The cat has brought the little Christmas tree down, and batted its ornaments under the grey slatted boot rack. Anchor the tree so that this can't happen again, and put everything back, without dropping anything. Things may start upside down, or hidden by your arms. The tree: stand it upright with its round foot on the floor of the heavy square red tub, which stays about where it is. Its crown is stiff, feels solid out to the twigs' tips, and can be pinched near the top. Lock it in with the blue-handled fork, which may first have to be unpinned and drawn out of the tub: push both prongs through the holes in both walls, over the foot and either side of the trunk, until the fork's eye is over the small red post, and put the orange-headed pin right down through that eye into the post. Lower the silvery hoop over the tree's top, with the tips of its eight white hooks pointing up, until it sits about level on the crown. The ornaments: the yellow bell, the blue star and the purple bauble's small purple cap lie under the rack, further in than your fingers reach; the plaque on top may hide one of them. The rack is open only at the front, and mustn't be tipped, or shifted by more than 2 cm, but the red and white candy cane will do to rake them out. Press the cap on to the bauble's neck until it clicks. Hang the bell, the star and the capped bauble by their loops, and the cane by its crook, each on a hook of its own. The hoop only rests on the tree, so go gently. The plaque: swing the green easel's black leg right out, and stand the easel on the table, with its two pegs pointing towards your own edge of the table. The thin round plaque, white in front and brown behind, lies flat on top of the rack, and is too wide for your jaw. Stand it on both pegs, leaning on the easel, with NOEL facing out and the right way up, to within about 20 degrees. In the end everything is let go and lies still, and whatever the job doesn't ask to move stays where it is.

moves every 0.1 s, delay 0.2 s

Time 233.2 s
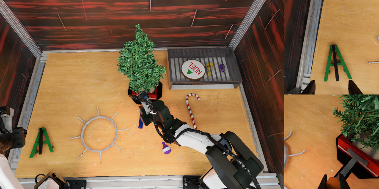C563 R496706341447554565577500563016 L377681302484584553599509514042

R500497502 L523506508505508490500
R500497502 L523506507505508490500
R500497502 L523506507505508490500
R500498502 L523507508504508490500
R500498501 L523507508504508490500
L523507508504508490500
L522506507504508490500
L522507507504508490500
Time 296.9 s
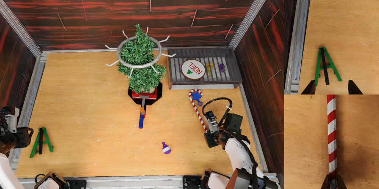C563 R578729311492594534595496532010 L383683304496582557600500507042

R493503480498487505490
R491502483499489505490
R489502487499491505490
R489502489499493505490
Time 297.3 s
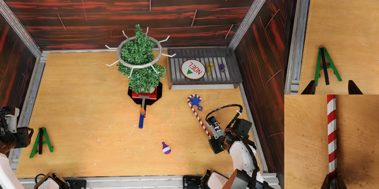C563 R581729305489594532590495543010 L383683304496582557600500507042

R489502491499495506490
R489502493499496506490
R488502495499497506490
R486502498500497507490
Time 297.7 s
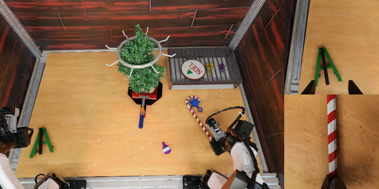C563 R581729304489594532588494546010 L383683304496582557600500507042

R486491498502498508490
R487480498504498509490
R495474500504501508490
R504471505503503507490
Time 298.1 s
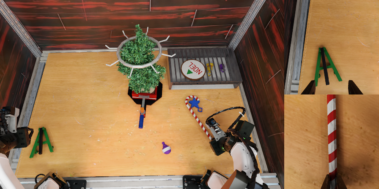C563 R580728304487593534588495547010 L383683304496582557600500507042

R515483509500507506490
R521494511497509506490
R515505509496508506490
R509508510498506504490
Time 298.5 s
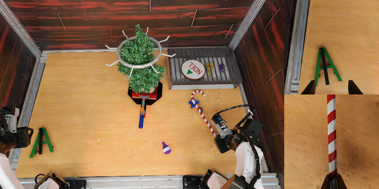C563 R586722307488593536591496541010 L383683304496582557600500507042

R504503508500503502490
R502500506501502502490
R500498503
R499498502
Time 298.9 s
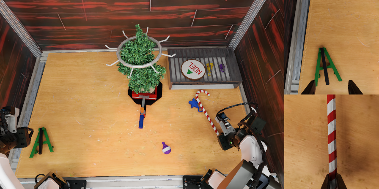C563 R589724308488593534593499537010 L383683304496582557600500507042

R498498501500501503490
R498498501500501503490
R497498501500501503490
R497498501500501503490
R497498501500501503490
R498498501500501503490
R498498501500501503490
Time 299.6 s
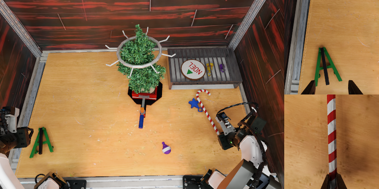C563 R589724309489593535593498536010 L383683304496582557600500507042

R498498501
R497498501
R497498501
R497498501
R497498501
R498498501
R498498501
R498499501
R497499501
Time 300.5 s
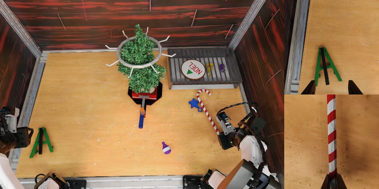C563 R589724309489593535593498536010 L383683304496582557600500507042

R497499501
R497499501
R497499501
R497499500
R497498501
R497498501
R497501503
R498504504
R498506505
R498506505
R497504504
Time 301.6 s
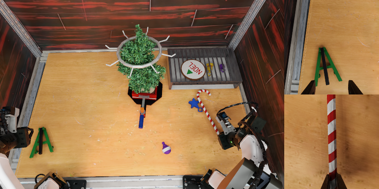C563 R589725309488593534594499535010 L383683304496582557600500507042

R496503503
R496502501
R495503500
R495503499
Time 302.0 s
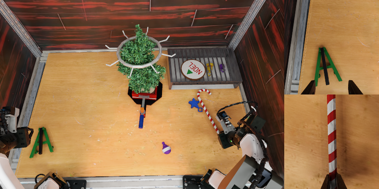C563 R590725310488593535594499535010 L383683304496582557600500507042

R495503499
R495503499
R495503499
R495503499
R495503499
R495502499
R496502498
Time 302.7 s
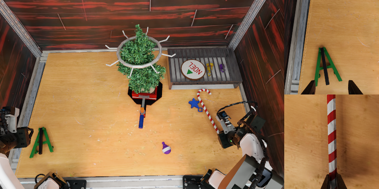C563 R590726311488593535594499535010 L383683304496582557600500507042

R496502498
R497502498
R497502498
R497502498
R497502498
R497502498
R498501499
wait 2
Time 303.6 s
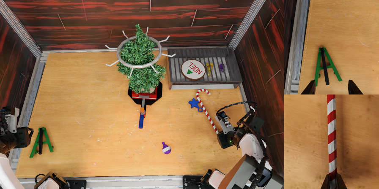C563 R589726310487593535594500535010 L383683304496582557600500507042

hold
R499500506
R499500512
R500500526
R504497539
R507495548501502498490
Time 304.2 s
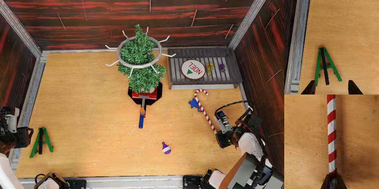C563 R587727312485593534593502536010 L383683304496582557600500507042

R510495550502503497490
R511495550502504496490
R511496549502504496490
R510495550502504496490
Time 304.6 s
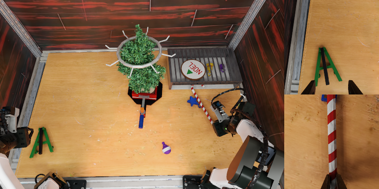C563 R585728325482593533592504538010 L383683304496582557600500507042

R510495550502503496490
R510495547501503496490
R510496543501503496490
R509497535501503496490
